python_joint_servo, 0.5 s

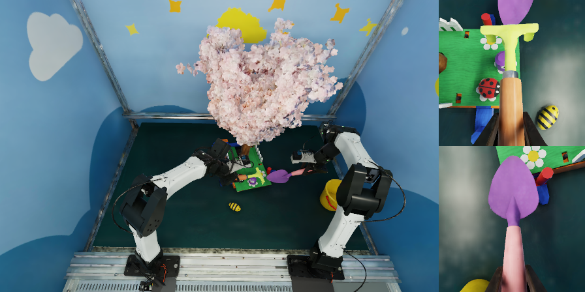R joints -8 112 98 -81 -21 -101, 353 -319 127, -1 36 -93, 100 -2 -2, 22. L joints -36 103 78 -33 25 31, 314 -16 127, 14 -62 -77, -97 -25 3, 22. Camera -126 62 870, 64 0 -77, 1 -100 1
right.servo_j([-0.141, 1.959, 1.706, -1.421, -0.365, -1.770])
right.gripper.move(0.022)
left.servo_j([-0.626, 1.793, 1.353, -0.579, 0.440, 0.541])
left.gripper.move(0.022)

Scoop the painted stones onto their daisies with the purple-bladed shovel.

right.servo_j([-0.146, 1.957, 1.705, -1.434, -0.378, -1.778])
right.gripper.move(0.000)
left.servo_j([-0.638, 1.781, 1.370, -0.585, 0.422, 0.529])
left.gripper.move(0.000)
